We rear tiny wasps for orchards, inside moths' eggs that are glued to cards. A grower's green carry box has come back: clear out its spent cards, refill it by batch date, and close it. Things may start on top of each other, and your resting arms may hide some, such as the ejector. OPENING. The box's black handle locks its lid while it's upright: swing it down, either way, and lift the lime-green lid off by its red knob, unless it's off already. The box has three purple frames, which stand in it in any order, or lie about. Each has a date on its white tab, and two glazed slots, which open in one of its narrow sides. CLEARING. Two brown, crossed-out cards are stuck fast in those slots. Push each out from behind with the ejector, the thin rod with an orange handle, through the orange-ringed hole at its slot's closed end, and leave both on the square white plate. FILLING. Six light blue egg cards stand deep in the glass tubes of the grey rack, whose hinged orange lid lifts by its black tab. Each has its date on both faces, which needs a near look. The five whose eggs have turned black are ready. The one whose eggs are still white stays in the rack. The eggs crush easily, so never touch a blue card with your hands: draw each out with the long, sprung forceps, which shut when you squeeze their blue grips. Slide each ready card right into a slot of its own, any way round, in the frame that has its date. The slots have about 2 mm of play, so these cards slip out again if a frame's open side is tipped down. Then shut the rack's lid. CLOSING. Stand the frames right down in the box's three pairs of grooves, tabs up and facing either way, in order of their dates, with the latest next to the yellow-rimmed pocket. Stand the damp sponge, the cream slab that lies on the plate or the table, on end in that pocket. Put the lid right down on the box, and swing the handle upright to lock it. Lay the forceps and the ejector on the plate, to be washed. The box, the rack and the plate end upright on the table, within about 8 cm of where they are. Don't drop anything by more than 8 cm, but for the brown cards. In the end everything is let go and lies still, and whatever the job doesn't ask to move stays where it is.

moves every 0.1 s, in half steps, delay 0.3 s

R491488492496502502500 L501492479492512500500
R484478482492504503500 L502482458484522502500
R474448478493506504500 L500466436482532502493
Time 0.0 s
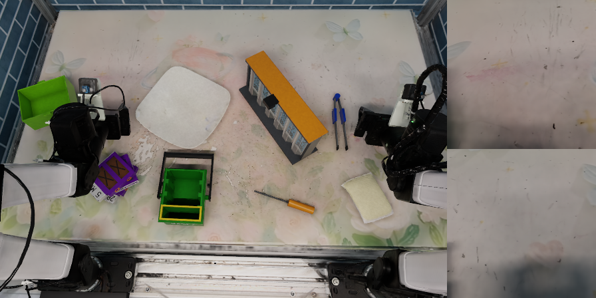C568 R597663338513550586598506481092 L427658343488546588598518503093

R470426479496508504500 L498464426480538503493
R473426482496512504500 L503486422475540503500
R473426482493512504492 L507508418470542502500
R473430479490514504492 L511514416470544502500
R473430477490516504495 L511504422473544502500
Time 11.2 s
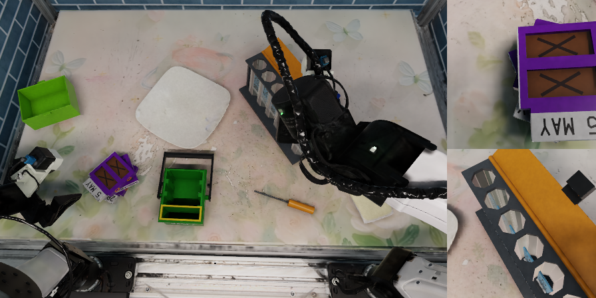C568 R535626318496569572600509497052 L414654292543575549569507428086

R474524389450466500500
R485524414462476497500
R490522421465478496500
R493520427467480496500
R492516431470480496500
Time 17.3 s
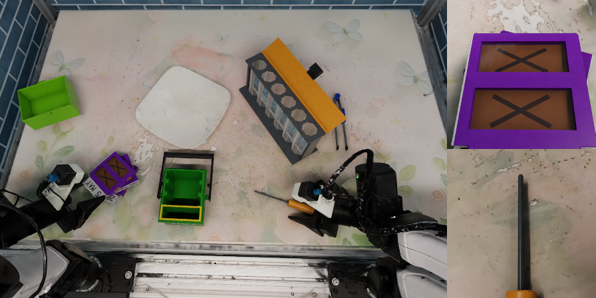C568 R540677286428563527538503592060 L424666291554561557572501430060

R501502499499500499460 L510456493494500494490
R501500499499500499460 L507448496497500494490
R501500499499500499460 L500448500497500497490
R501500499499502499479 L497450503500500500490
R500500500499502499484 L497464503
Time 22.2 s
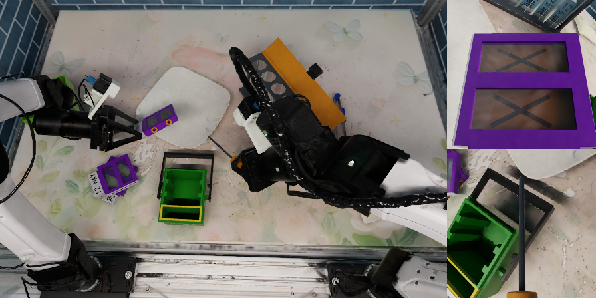C568 R505637298446580526582544537017 L452652326594535500524437426060

R471478511467540494490 L508482491491500489490
R454466517463542495490 L505484491496498490490
R448462519462544497490 L504488496498498493490
R456468514460546495490 L504490498501498493490
R459472508459546494490 L501494499
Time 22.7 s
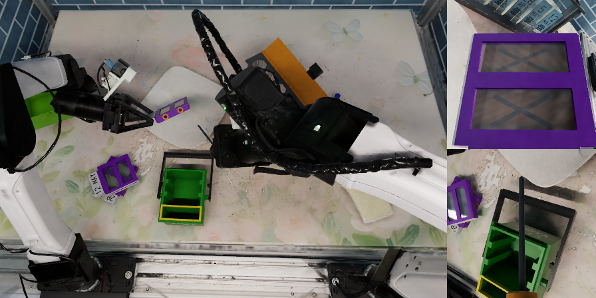C568 R495629302451584522587548510017 L457651331595530491516430431060

R479488499469534492490 L501496499
R483494498470532491490
R487498496470528491490
R483496500476524493490
R489512503481518493490 L500504497
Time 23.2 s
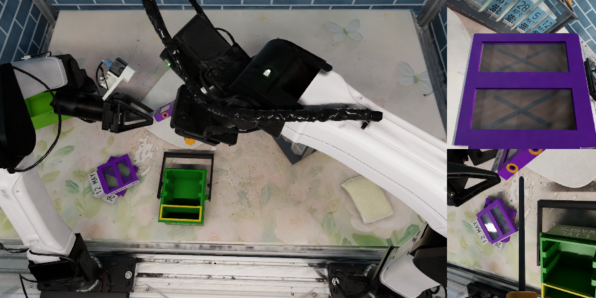C568 R485620306454588516586548481017 L457650331596527492514430430060

R497526503484512490490 L500504497
R496528507487510493490 L500504497
R495528511491506495490
R497526511493504496490
R497522511
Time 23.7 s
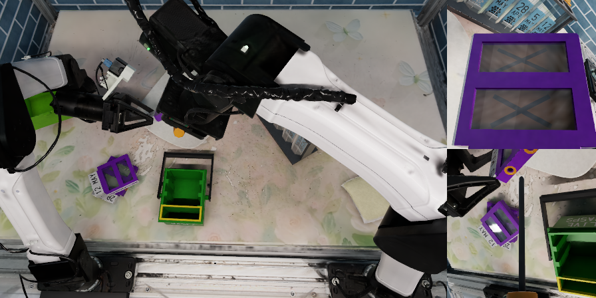C568 R481619308458590513584544468017 L457650331596527492514430430060

R499522516
R499522518
R499520516
R497518511
R495514509
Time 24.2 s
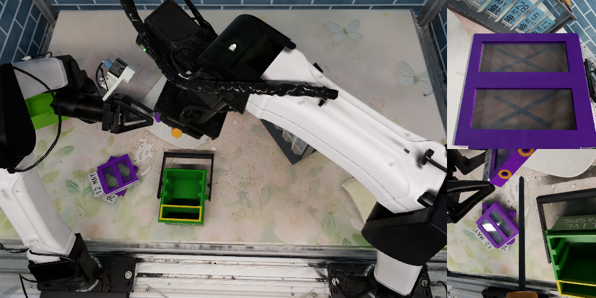C568 R480622309459591511584542466017 L457650331596527492514430430060

R496512507
R496512507
R496512507
R496512507
R497512506
R500508503
R501504501
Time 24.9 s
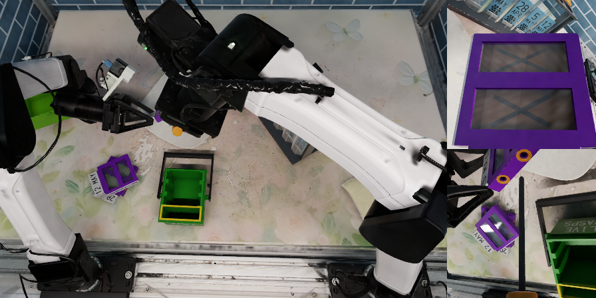C568 R480623310459591511584542466017 L457650331596527492514430430060

R503504500
R503504500
R501504499
R501502499
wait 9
R502504504
R500508508501498499490
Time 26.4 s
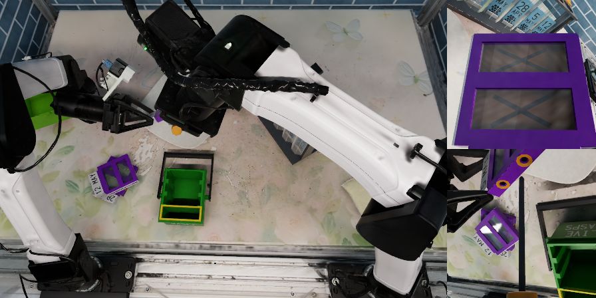C568 R480624311459591511584542465017 L457650331596527492514430430060

R500514514
R500514517
R500510514
R499504510
R496500507
R494498506
R494498506
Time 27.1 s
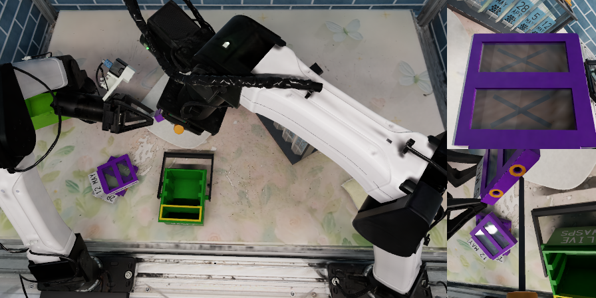C568 R480626312461592510585540466017 L457650331596527492514430430060

R494498506
R495502509
R495506511
R495512514
R495514514
R493516519
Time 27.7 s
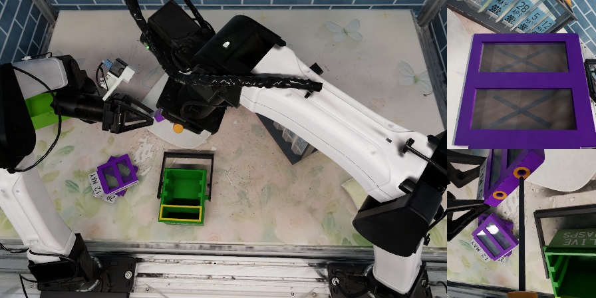C568 R480626313460591511585541466017 L457650331596527492514430430060

R492516520
R491522527
R491526533503500503490
R489528534
R491526533
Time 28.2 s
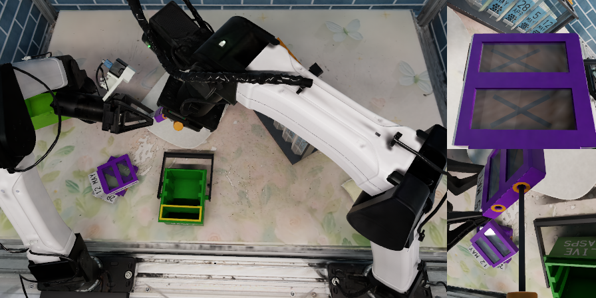C568 R479630316460591510585541466017 L457650331596528492515430430060

R491528533
R489526531
R491526530
R491524530
R492522528
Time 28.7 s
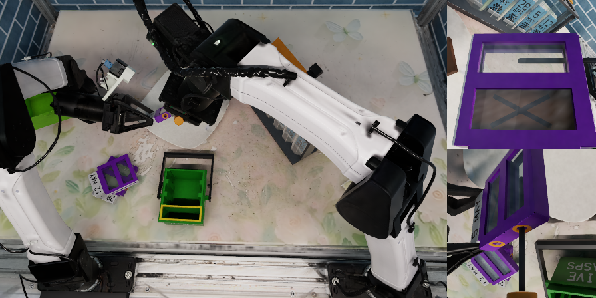C568 R478636322460591511584541466017 L457650331596528492515430430060

R493522527500500500490
R495512517
R496502510
R503486491 L500496503
R507474479499502499490 L500496503
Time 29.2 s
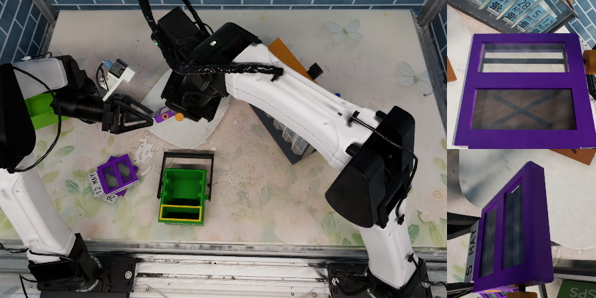C568 R477643327460591511584541466017 L457651331596528492515429431060

R511462466 L500496503
R515450456 L501496501
R520438444 L500496503
R523428436 L500496503
R523424430 L500498503
R524428432
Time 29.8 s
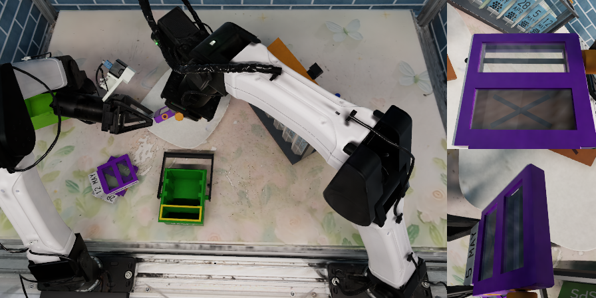C568 R477641326460591511584542466017 L457650330596528492515429431060

R524432434496504496490
R524434434496504496490
R523432436497504497490
R520424433499502501490
R519432443
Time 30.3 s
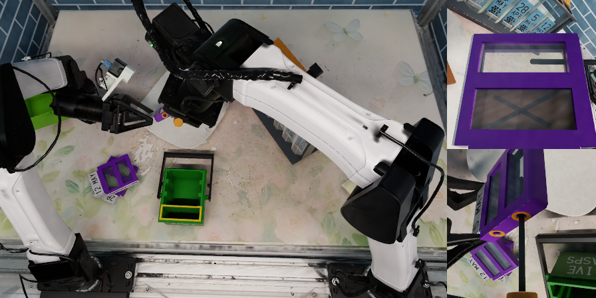C568 R479632318460591512585541467017 L457650331596527493514429431060

R516444457
R502462469
R488472478499506504490
R477474481500506506490
R473478482502504504490
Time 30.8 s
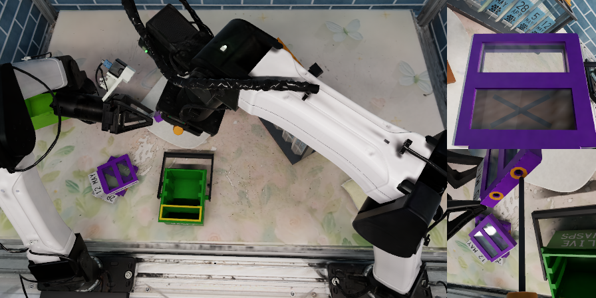C568 R480627312462592511586540467017 L457650331596527492514429431060

R473484488
R483492492
R487494493
R487492493
R484490493
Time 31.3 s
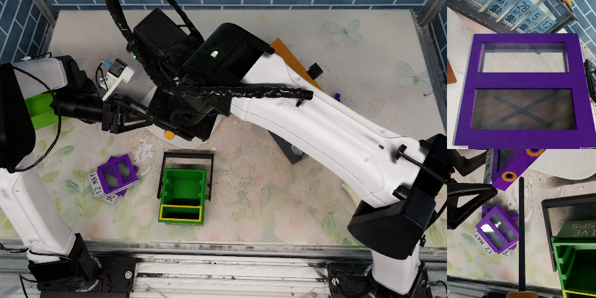C568 R475626309460591510585541467017 L457650331596527493514429431060

R483492492
R486490492
R491488495
R494484497
R497484500
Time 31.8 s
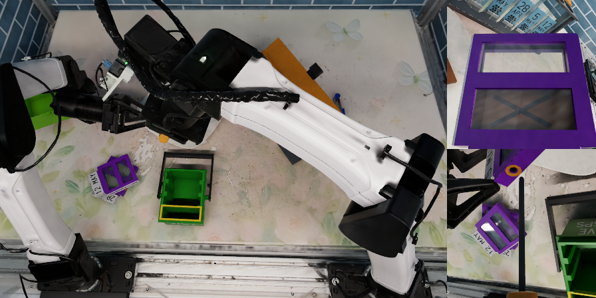C568 R473628308460591509585541467017 L457650331596527493514429431060

R497484500
R499484499
R499486499
R501492496
R503494497
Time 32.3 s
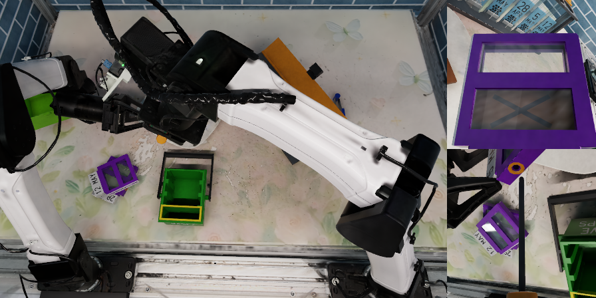C568 R472627309460591511584542466017 L457650331596527493514429431060

hold
hold
hold
hold
hold
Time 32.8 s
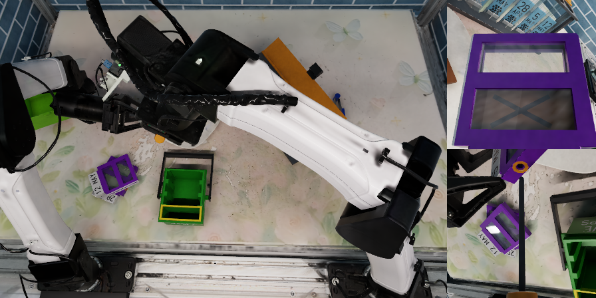C568 R472626308460591512584541465017 L457650331596527493514429431060

R497502503499498501490
R495506509500496503490
R495510511
R493514513
R492514509
R492514509
R493516507
R494516506
R496516507
R496518507
R496520510
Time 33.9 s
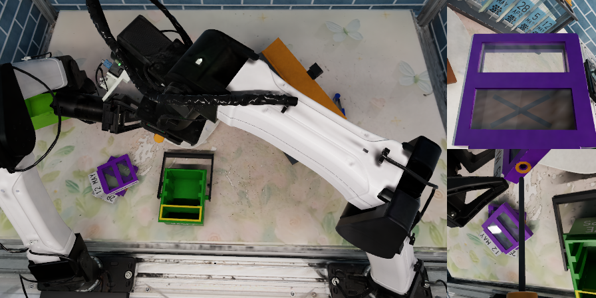C568 R472626308459591512584542466017 L457650331596527493514429431060

R493520513
R493516513
R493512513
R492512517
R491514521
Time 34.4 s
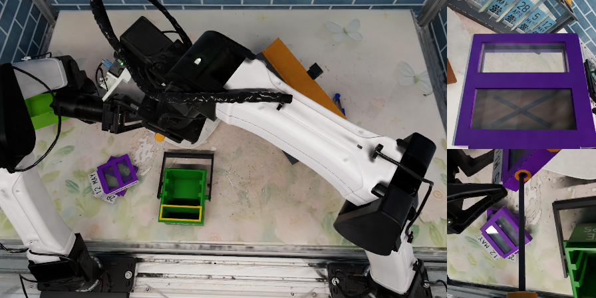C568 R471629310460591511584542466017 L457650331596527492514430431060

R489520529
R488524533 L501496501
R488526533 L501494501
R488524533 L501494501
R488524533 L501494501
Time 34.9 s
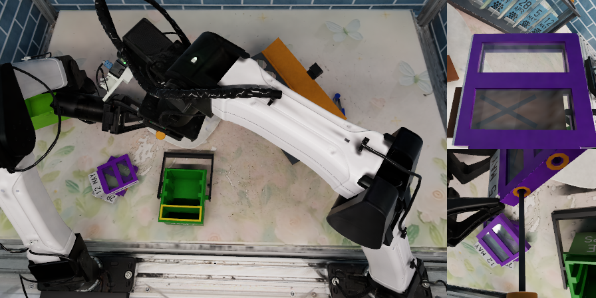C568 R471633314460591510585541466017 L457651331596528492515430430060

R491520530 L501494501
R492516528 L502494504
R491516527 L502496504
R492518526 L500496503
R492520526
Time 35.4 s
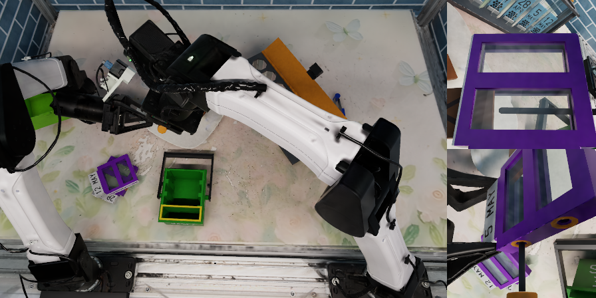C568 R469640320460591511585541466017 L457651330596528492515430431060

R495510514
R496502507
R500488489499500499490
R504478479
R508464466
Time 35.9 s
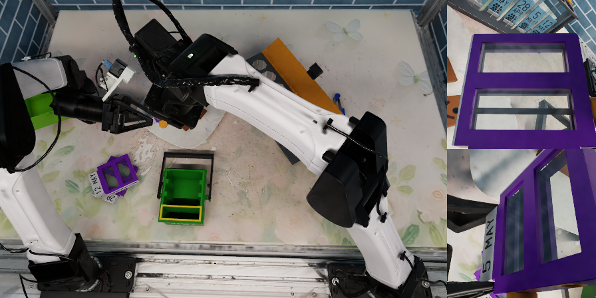C568 R469644324459591511584542466017 L457650331596527492515430431060

R515452456497502497490
R519438443
R521428432
R524420426
R525420422
R525424425494502497490
R524430429494504497490
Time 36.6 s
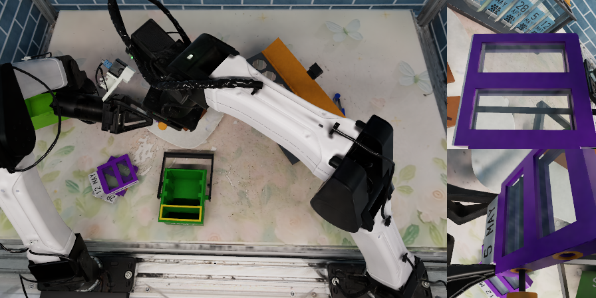C568 R470639320460591512585542467017 L457650331596527492514429431060

R523432430493504499490
R525428427493504499490
R522420425494502500490
R520414425496500504490
R519428440
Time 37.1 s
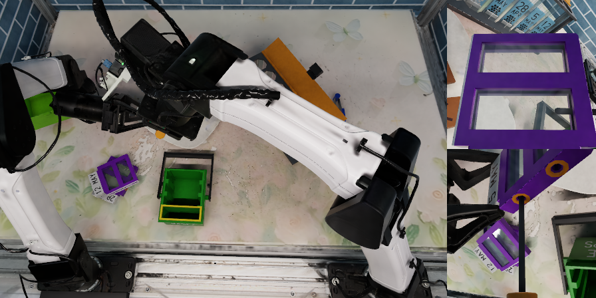C568 R471631312461591512585541466017 L457650331596527492514429431060

R516440463
R515448481500504506490
R512454487500504506490
R513454490502504507490
R511458491502504507490
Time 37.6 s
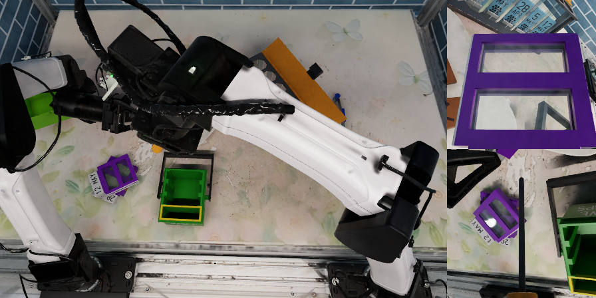C568 R472626303462592509586539467017 L457650331596527492514430430060

R510462490503504506490
R507468493
R503482497
R499496499
R499506499
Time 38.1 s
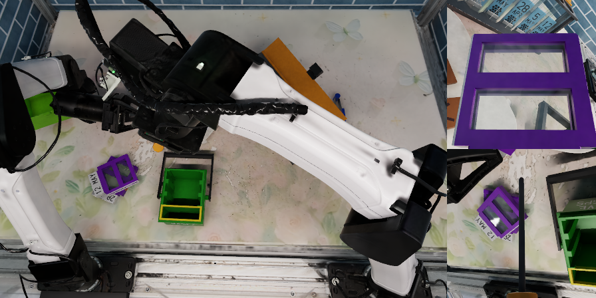C568 R473620302459591510584541466017 L457650331596527492514430430060

R497508500
R499508501
R499508501
R500506503
R499506501
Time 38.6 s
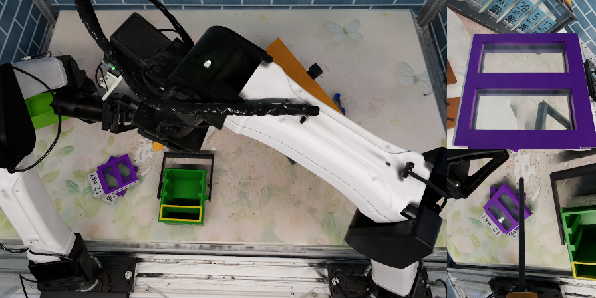C568 R473619302459590510584542466017 L457650331596527492514430430060

R499506501
R499506501
R499506501
R499506501
R499506501
R499506501
R499506501
R499506501
R499506501
R499506501 L490492510514496500490
R499506501 L481482520531494499490
R499506501 L471470527544490498490
R499504501 L464460535555488497490
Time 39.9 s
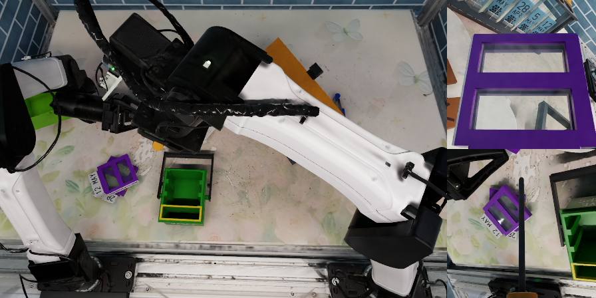C568 R473619302459591511584542466017 L457650331596527493514430430060

R499516521511488500490 L463454536559486496490
R498526540523478500490 L465454536561486495490
R503536558532470498490 L465456536561488495490
R504522571542466502490 L465456539561488495490
R507510579547464506490 L464456538558488495490
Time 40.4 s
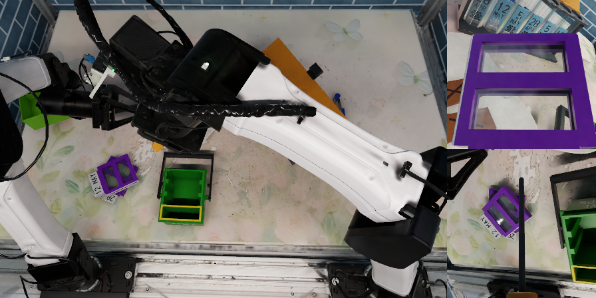C568 R473624303461591511586541470017 L451645335596528506520449416060

R506498578551462507490 L465454533555488495490
R500490578554460510490 L476462525544492495490
R499488579554460510490 L488472516530496495490
R499490579554460510490 L496480510521498495490
R497492581553460509490 L499484507515498495490
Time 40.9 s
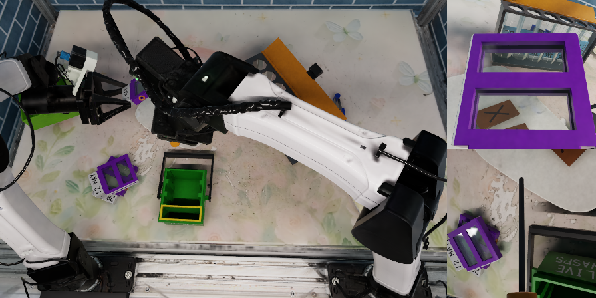C568 R476638314462591519592539496017 L444640339595523521526474407060

R499490579553460509490 L499484507514498497490
R496488579554458507490 L497484506511498497490
R495490578554458507490 L497484506508498497490
R492492578553458509490 L499488504506498497490
R490498577553458509490 L497496503
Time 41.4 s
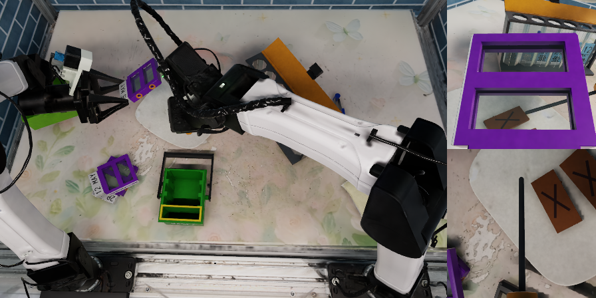C568 R479648327458585530590535525017 L444639340595521522527480406060

R490506577551458507490
R490518574548458505490
R490528574548456502490
R490532571547456500490
R492530569548456502490
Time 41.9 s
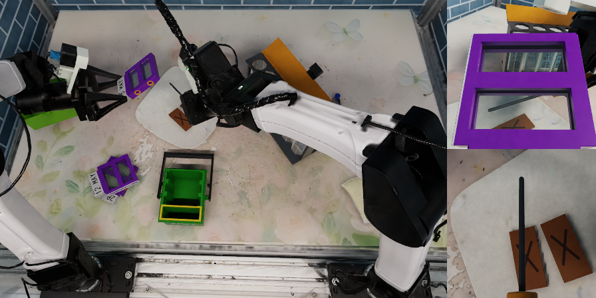C568 R482653341450576542582525552017 L443637340595519524527483405060

R491526567544458503490
R491524561543462505490
R488510544533470506490
R486508529524478507490
R483508517517484508490
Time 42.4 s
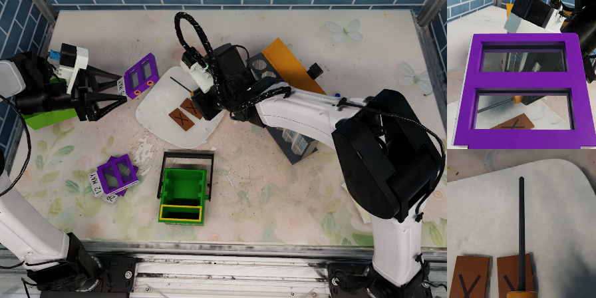C568 R484664353443569545569509572017 L443637340595519524527482405060

R485504513513488507490
R489514509507492507490
R492516506506494506490
R493514507504494507490
R494514506503496506490
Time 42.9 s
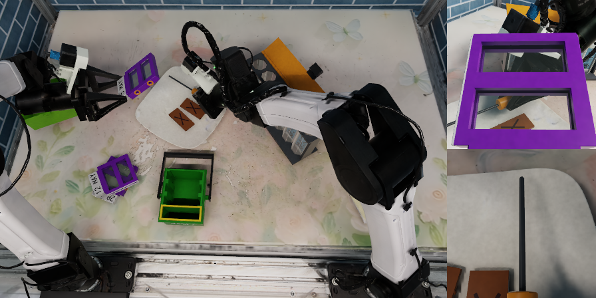C568 R483669357440565547563503578017 L443637340595519524527482405060

R494512506503496506490
R494510506503496506490
R494512506503496506490
R496512504503496506490
R496508504503496506490
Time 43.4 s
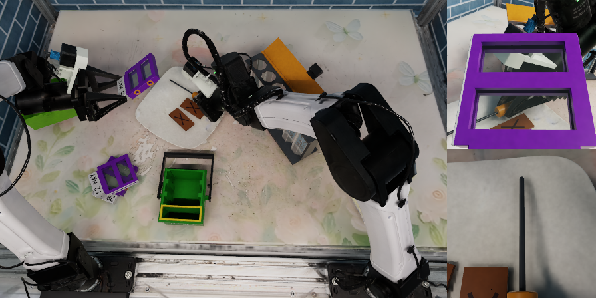C568 R483673357439565546562503578017 L443637340595519524527482405060

R496502504503496506490
R494496506503496506490
R496496504503496506490
R496496504503496506490
R496498504
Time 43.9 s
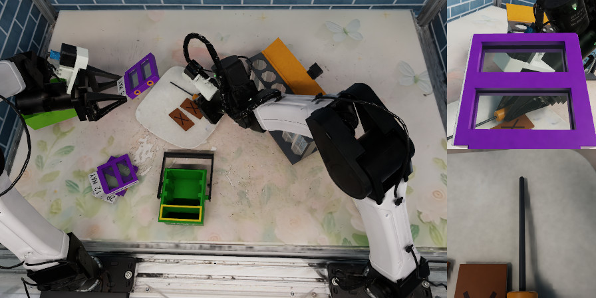C568 R483675357439564547562503578017 L443637340595519524527482405060

R497498503
hold
hold
hold
hold
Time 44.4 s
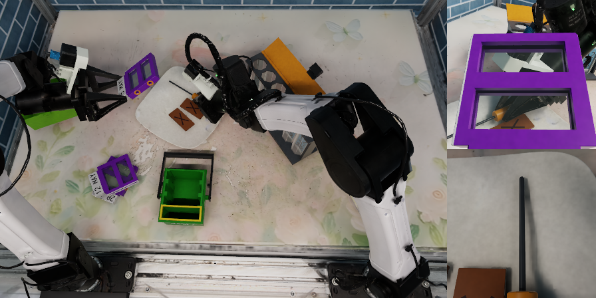C568 R482674357437562546561503579017 L443637340595519524527482405060

hold
R500500500499500499514
R500500500499500499512
R500500500499500499510
hold
hold
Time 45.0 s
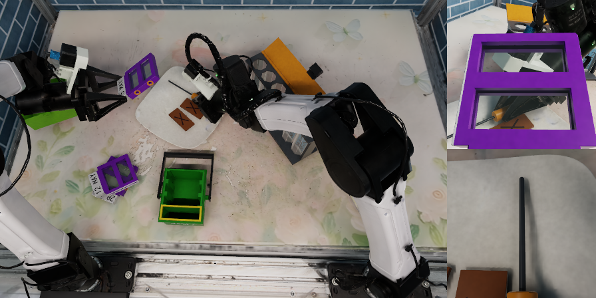C568 R482674357437562546561503579028 L443637340595519524527482405060

hold
hold
hold
hold
R500496503
R503480500499500499500
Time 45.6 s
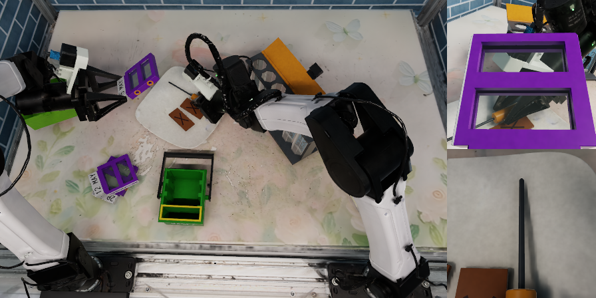C568 R482675357437563546561503579028 L443637340595519524527482405060

R504464496497502497500
R508440494496502496500 L513502504516504501490
R510418493496502496500 L526504511533506504490
R527396490493506493500 L537504511544510503490
R539380491493510493500 L547492515555512503490
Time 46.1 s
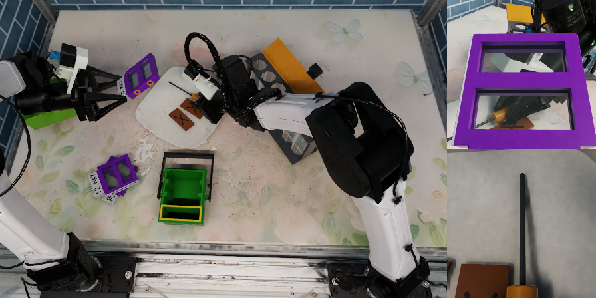C568 R483675356438566544561504579028 L443637340595519524527482405060

R537400494494512494500 L534474519551508502490
R549410492491514492500 L527464521552508500490
R558422486487516488500 L524460521551508499490
R568422482483518486500 L530464518552510498490
R572406486486520489500 L536466512552510498490
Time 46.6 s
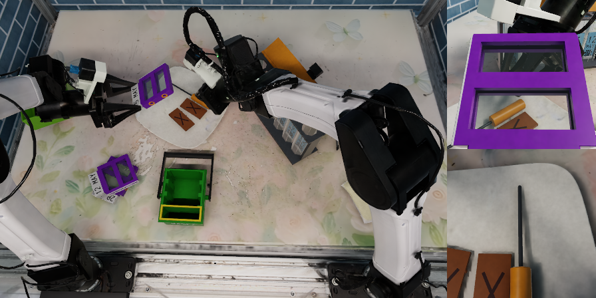C568 R487660355442570542563505578028 L450643340596518522523498403060

R573398487487522490500 L534464513554510499490
R575400483487522490500 L533460518557510499490
R579410479484522488500 L537456519564512500490
R584420476483524486500 L543458516568514501490
R569440477486520489500 L534460513558512500490
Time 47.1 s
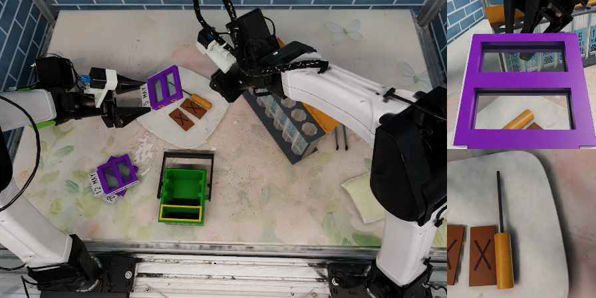C568 R499648354452578540570507571028 L455645340597515522519517403060

R573446473483520489508 L531466513555512500490
R579446470481522488509 L530476512555510500490
R580444471481522488505 L531486511551510502490
R589440471481524488517 L540492508552510503490
R594442468480524486516 L541492509557510502490
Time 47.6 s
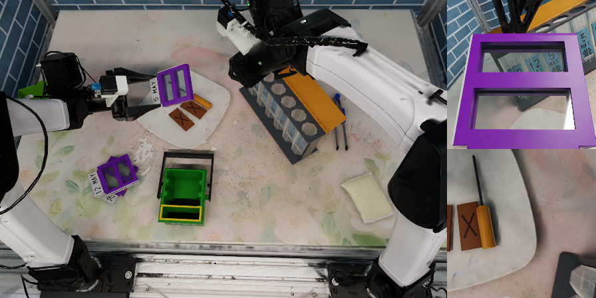C568 R511639352461585536577509563035 L461642341598509519513543411060

R573454467484518490509 L533490509548508502490
R577460466483520489517 L531492508548506502490
R583466463479520488517 L531490511550506503490
R580464466480520489509 L531490511550506503490
R589470471479522488500 L537496513555506503490
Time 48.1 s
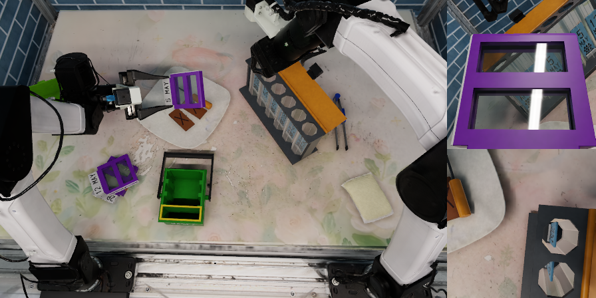C568 R525632351471591530584510553058 L468644341599506514507560421060

R593486467474522486500 L541494518561506503490
R597500465470524485500 L543492522565506501490
R601516467466524484500 L543488525565504501490
R591526466466522484500 L536484526559502502490
R587534467467520485500 L533484526559500502490
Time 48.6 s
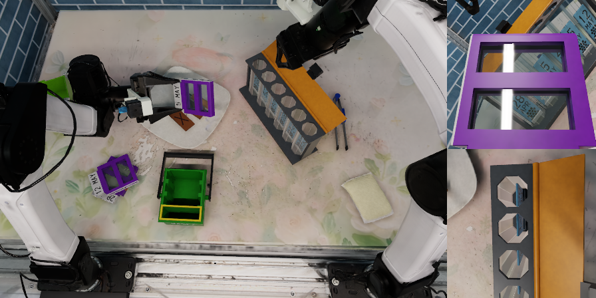C568 R541624349478594526591510541068 L475647340600505507501576435060

R587538470469518487500 L535486528558500500490
R583536474471518489500 L535492528554498502490
R582546479473516488500 L536494526554498502490
R576554479474514489500 L536492526554498502490
R572560477474512489500 L535494528551498502490
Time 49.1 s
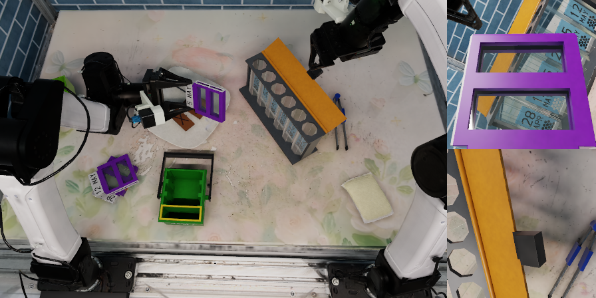C568 R558629347486598513596510526068 L481648341600504502497590456060

R566568472473512491500 L533498526547498500490
R557570469472510492500 L530500526541498501490
R546562472474508495500 L526498525538496501490
R536552474477506495500 L523494525534496502490
R529544475480504495500 L522492524530496501490
